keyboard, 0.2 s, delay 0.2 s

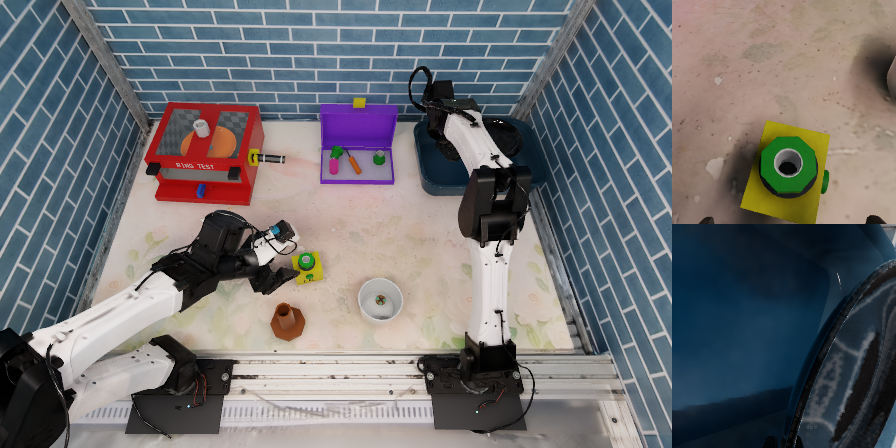R 363 715 667, 67 68 31, 62 -73 28, 4. L -99 718 335, 68 64 36, 47 0 -88, 67. Camera 833, 1 86 51, 100 -1 0

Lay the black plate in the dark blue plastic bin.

R> d7 f4 w3 x4
